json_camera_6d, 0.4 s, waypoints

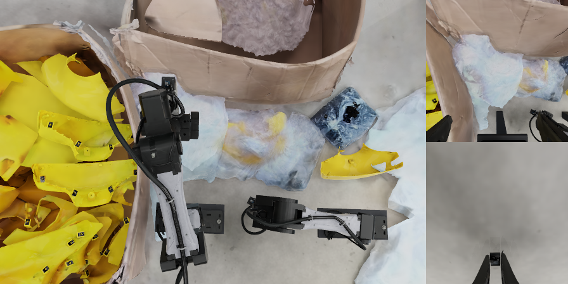R 238 291 1449, 0 17 98, 47 -87 15, 11. L -102 -61 910, 3 -32 95, 100 3 -2, 92. Camera 1504, 0 -17 -99
{"right": {"position": [0.238, 0.291, 1.449], "rotation": [-0.882, -0.463, 0.082, 0.470, -0.869, 0.153], "gripper": 0.011}, "left": {"position": [-0.102, -0.061, 0.910], "rotation": [0.022, -0.946, -0.322, 0.999, 0.031, -0.022], "gripper": 0.092}}

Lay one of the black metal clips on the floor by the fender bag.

{"right": {"position": [0.244, 0.293, 1.456], "rotation": [-0.880, -0.466, 0.096, 0.475, -0.869, 0.140], "gripper": 0.006}, "left": {"position": [-0.102, -0.061, 0.910], "rotation": [0.022, -0.946, -0.323, 0.999, 0.031, -0.022], "gripper": 0.092}}
